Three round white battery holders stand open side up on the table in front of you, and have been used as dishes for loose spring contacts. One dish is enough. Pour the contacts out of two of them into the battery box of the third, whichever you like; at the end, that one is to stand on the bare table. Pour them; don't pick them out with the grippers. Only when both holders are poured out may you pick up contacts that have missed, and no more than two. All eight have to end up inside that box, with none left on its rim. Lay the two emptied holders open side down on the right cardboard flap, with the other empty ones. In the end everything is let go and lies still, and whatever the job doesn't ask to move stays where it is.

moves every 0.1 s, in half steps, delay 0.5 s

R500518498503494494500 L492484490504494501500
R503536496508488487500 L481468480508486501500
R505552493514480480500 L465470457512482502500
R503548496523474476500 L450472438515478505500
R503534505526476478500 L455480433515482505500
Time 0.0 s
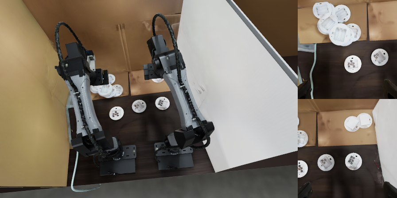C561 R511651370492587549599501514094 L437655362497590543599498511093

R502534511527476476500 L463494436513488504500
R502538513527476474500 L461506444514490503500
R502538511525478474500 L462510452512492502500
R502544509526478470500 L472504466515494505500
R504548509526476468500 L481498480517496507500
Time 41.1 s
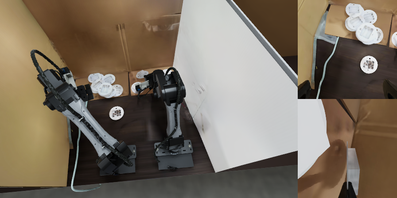C561 R488718418448543573472410533002 L420654343480582553593500536093

hold
hold
hold
hold
R509500485
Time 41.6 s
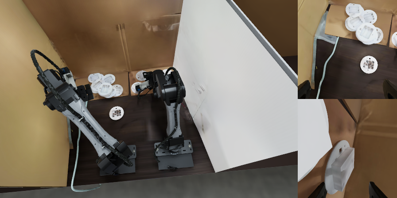C561 R487719418447544573473410534058 L420654343480582553593500536093

R517498475
R525492464
R530484461
R532458459495498495500
R532432461491498492500
R530402461488496488500
R531398455484496485500
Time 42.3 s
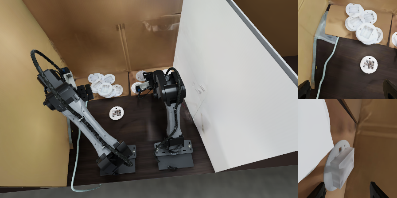C561 R488719416448544573473410535059 L420654343480582553593500536093

R528422456481496484500
R526444460478496486500
R518480471481496490500
R512500480487496494500
R508504491492496497500
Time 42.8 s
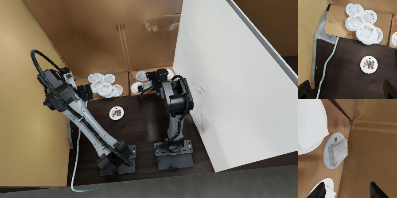C561 R493707409450549571470413539059 L420654343480582553593500536093

R504494499
R503484507506496499500
R500478510508496499500
R500478510508498499500
R499482508508498501500
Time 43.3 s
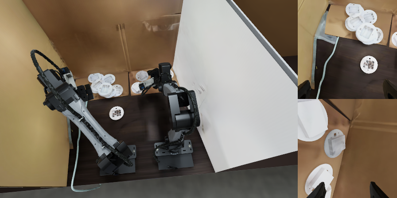C561 R497699403453560564465420549059 L420654343480582553593500536093

R499488504
R500490502
R500492502
R500494502
hold
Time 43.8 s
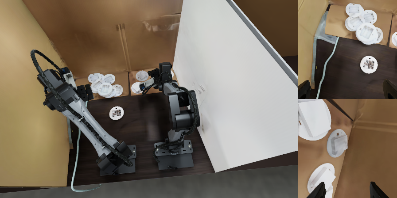C561 R497698403453561564463420548059 L420654343480582553593500536093

hold
hold
R500504498
R500506498
R500506498
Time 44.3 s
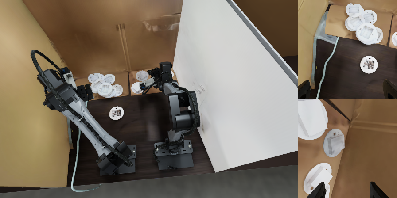C561 R497697404452559565464419546059 L420654343480582553593500536093

R500506498
R501506496
R500506498
R500504498
hold
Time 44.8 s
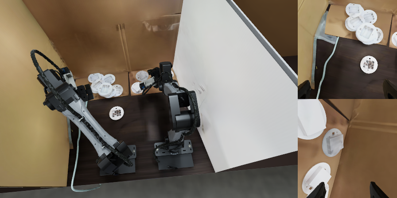C561 R497696404452558566464419546059 L420654343480582553593500536093

hold
hold
hold
hold
hold
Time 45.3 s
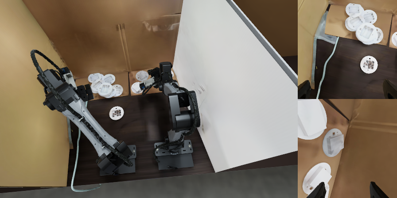C561 R497697404452558565464419546059 L420654343480582553593500536093

hold
hold
hold
hold
hold
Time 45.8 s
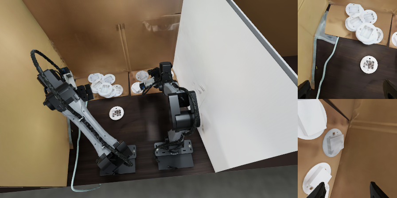C561 R497697404452558565464419546059 L420654343480582553593500536093

done
